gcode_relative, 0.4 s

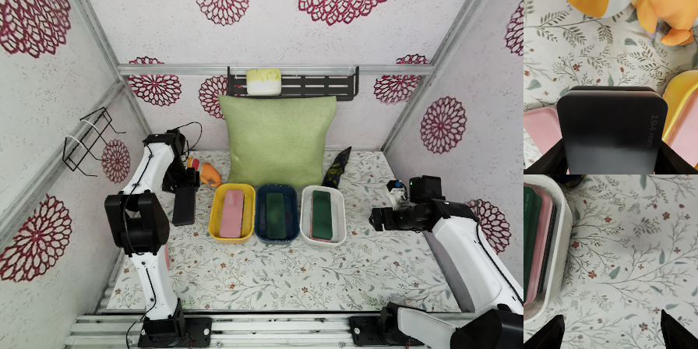R 281 -346 152, 41 1 -91, 1 -100 -1, 85. L 423 335 132, 6 2 -100, 15 -99 -1, 70. Camera -57 58 793, 64 0 -77, -1 -100 0

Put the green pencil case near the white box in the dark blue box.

T1 G91 G1 X0.0 Y0.0 Z0.0 A0.0 B0.0 C0.0 S85.9
T2 G91 G1 X-0.8 Y-91.1 Z-1.8 A0.0 B0.1 C-5.4 S58.4
